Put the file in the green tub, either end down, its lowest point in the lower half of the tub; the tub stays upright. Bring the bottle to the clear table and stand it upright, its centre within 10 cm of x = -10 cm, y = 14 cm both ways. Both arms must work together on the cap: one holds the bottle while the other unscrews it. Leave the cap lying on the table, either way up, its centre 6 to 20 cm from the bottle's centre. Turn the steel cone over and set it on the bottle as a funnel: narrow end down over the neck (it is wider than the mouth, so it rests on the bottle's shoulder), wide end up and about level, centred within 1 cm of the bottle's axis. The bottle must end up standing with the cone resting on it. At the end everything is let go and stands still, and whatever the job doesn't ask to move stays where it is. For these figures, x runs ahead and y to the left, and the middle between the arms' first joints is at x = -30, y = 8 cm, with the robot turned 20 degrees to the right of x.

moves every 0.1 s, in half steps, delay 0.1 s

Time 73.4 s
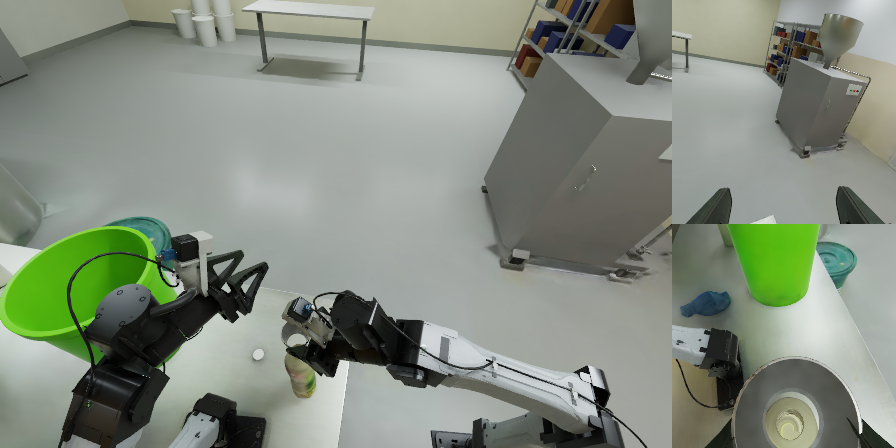C547 R485641306419552527531500595053 L467602326560501580577474442066

R499532492498498493490 L499494504
R499530494 L497494503
R500528500 L496494505
R500532500498500496490 L497494503
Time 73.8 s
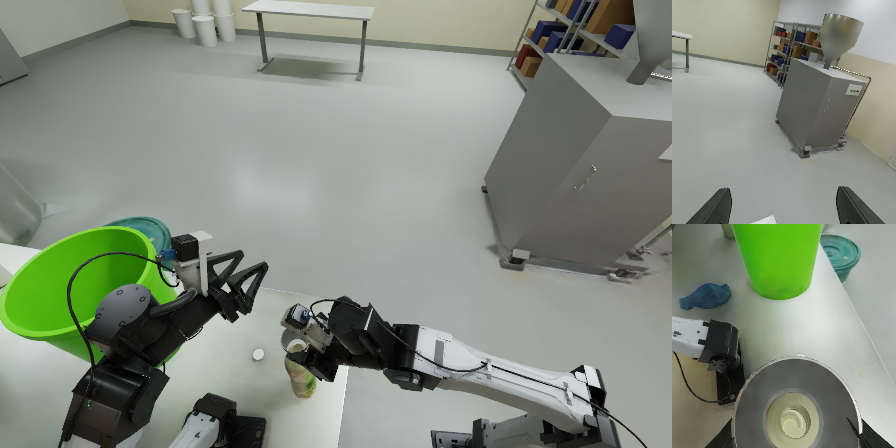C547 R485646305420554526530500595053 L467602326560501580577474442066

R502530501 L497494503
R500526500 L497494503
R502530501 L497494503
R503530503498500496490 L497494503
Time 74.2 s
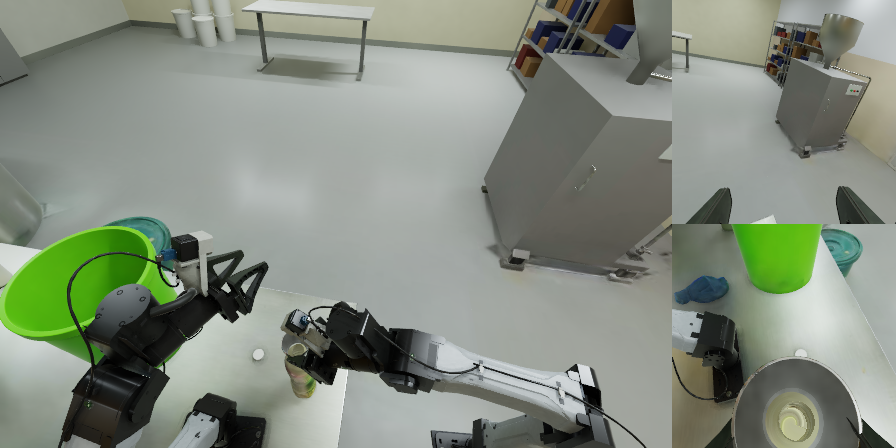C547 R485651305420555525530500595053 L467602326560501580577474442066

R503516503 L497494503
R502504504 L497494503
R502504504 L497494503
R503504503 L497494503
R503504503 L497494503
R502506504 L497494503
R502504504 L497494503
R503504503 L497494503
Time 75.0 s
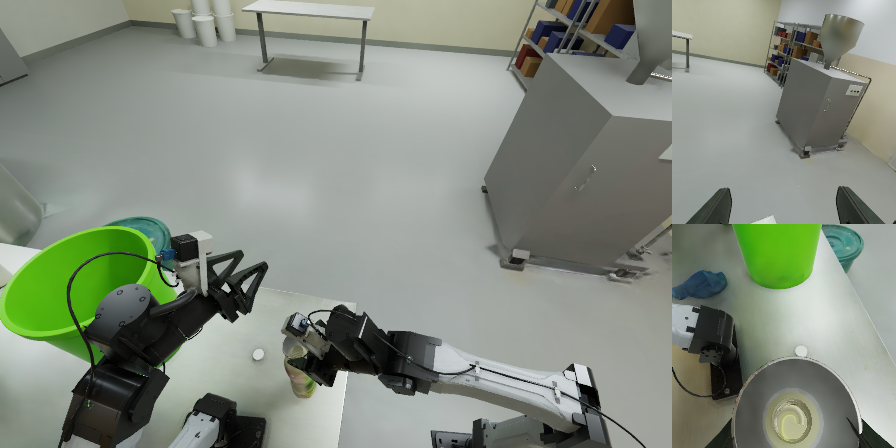C547 R485654305421556525530500595053 L467602326560500580577474442066

R503504503 L499496504
R503504503 L500500503
R503506503
R503504503
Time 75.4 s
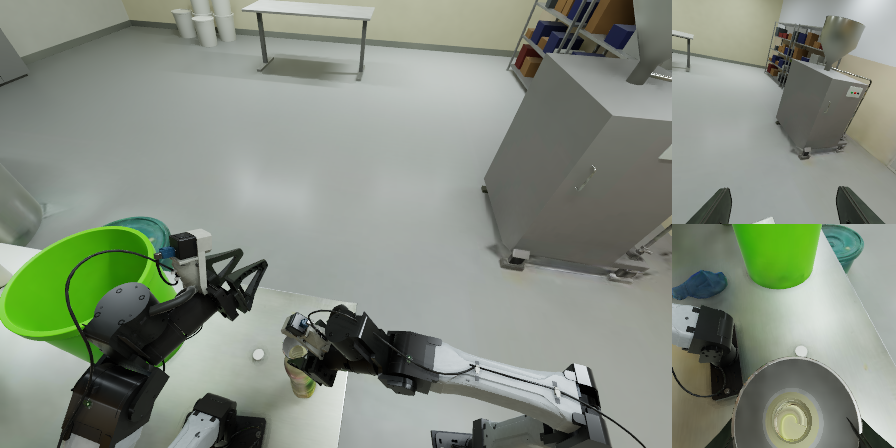C547 R485654305421556525530500595053 L467601327559500580577473443066

R503504503
R503504503
R503504503
R503504503
R502504501
R500504500
R500504500
R500504500
R500504500
R500504500
R500504500
R500504500
hold
R500504500500500500533
R500504500500500500533
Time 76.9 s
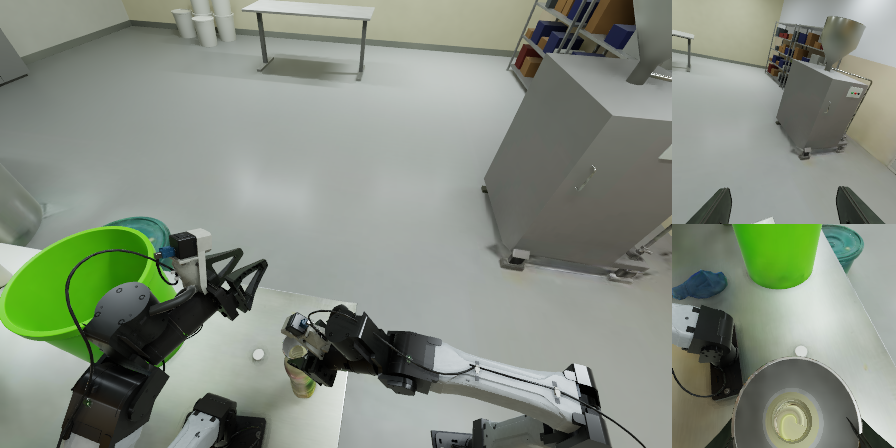C547 R485654305421556525530500595056 L467601327559500581577472443066

R500504500500500500526
hold
hold
hold
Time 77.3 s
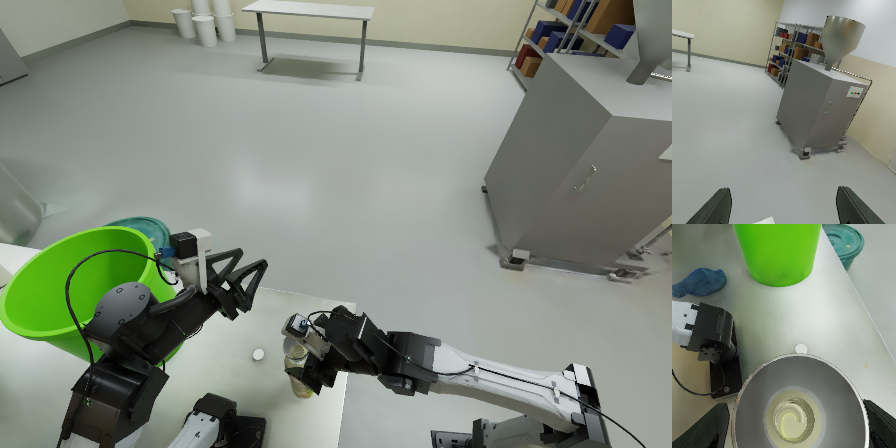C547 R485655305421556525530500595085 L467601327559500581577472443066

R521482494
R543468486
R568448478
R581424471503500505500
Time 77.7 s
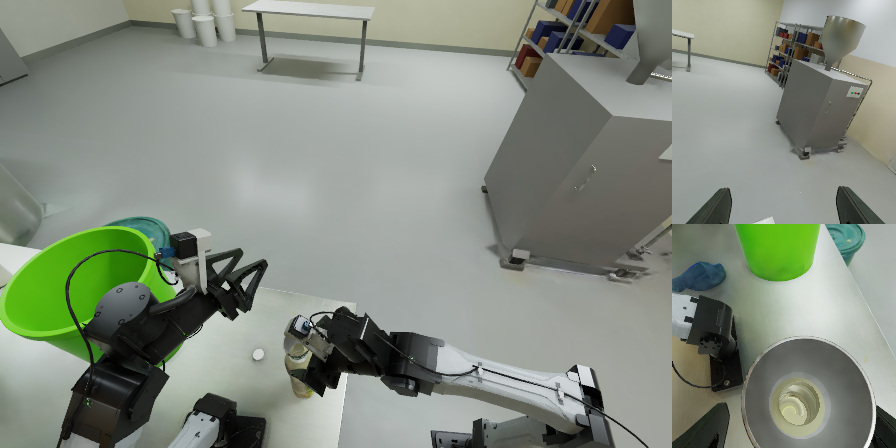C547 R489655304423559524530500595085 L467601327559500581577472443066

R576422475502500507500
R566432477502502507500
R537450487502500507500
R518460494502500507500
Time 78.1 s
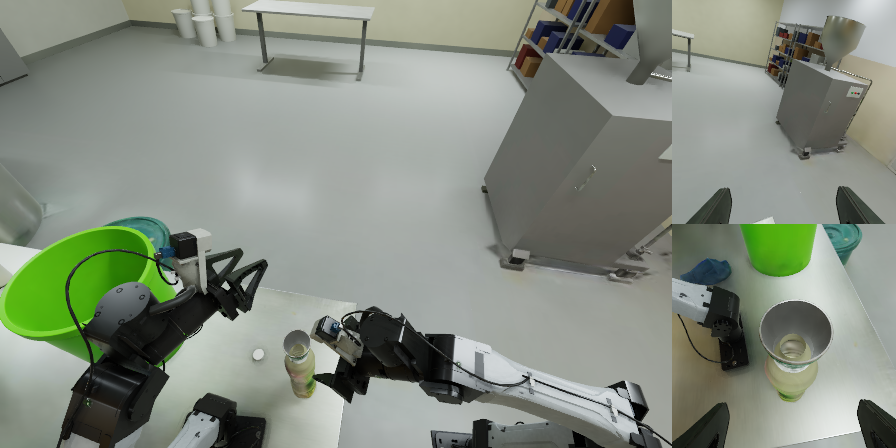C547 R500647300423559524530500595085 L467601327559500581577472443066

R507468498502500507500
R505470497502500507500
R505468497502500507500
R506468499502502507500
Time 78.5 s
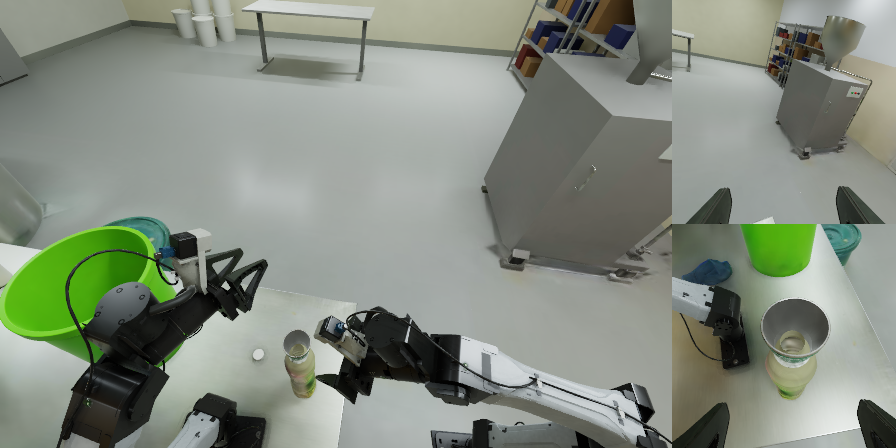C547 R501646300423559524530500595085 L467601327559500581577472443066

R506468499502502507500
R506468499502500507500
R506468499502500507500
R505468497502500507500
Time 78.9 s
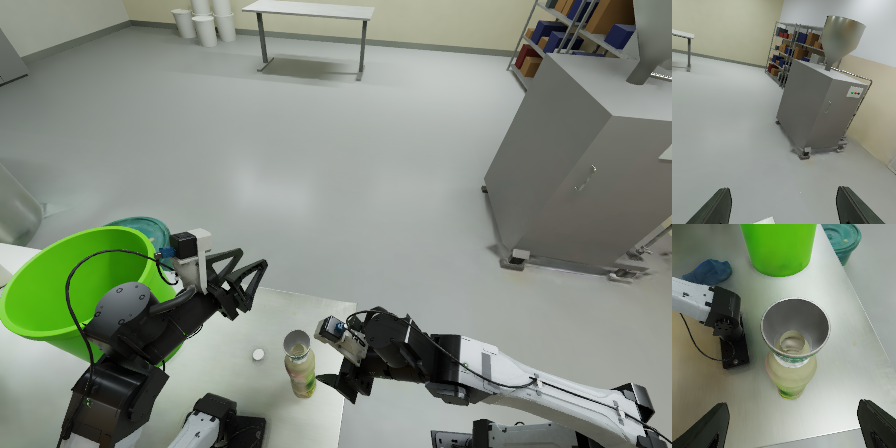C547 R501646300423559524530500595085 L467601327559500581577472443066

R505468497502500507500
R504468498502500507500
R504468498502500507500
R505468497502500507500
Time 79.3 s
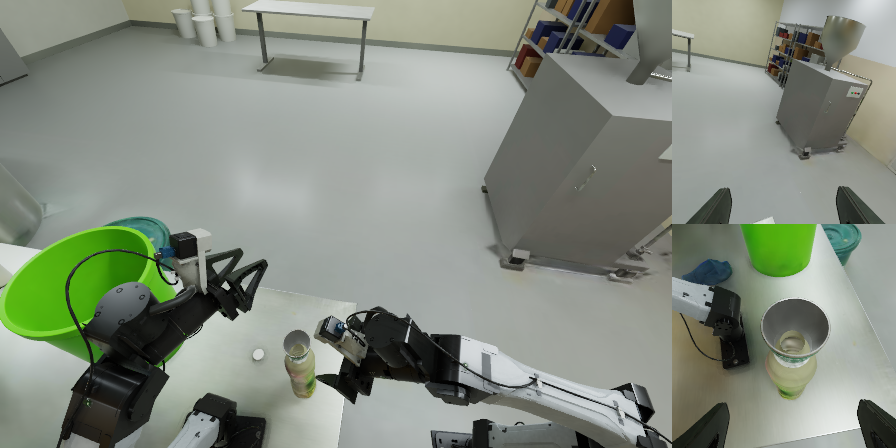C547 R501646300423559524530500595085 L467601327559500581577472443066

R505468497502500507500
R506468499502502507500
R506468499502502507500
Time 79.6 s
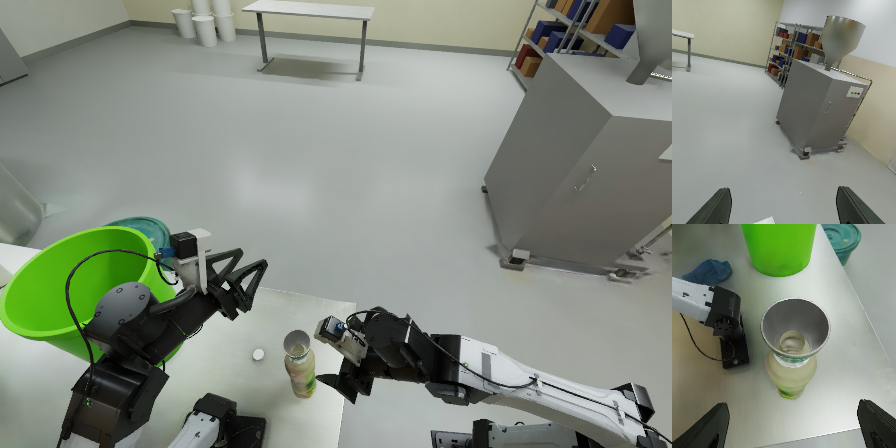C547 R501646300423559524530500595085 L467601327559500581577472443066

R506468499502500507500
R506468499502500507500
R505468497502500507500
R505468497502500507500
R505468497502500507500
R504468498502500507500
R504468498502500507500
R506468499502502507500
R504468498502500507500
R504468498502500507500
R504468498502500507500
R505468497502500507500
R504468498502500507500
R506468499502500507500
R506468499502500507500
R505468497502500507500
R505468497502500507500
R504468498502502507500
done
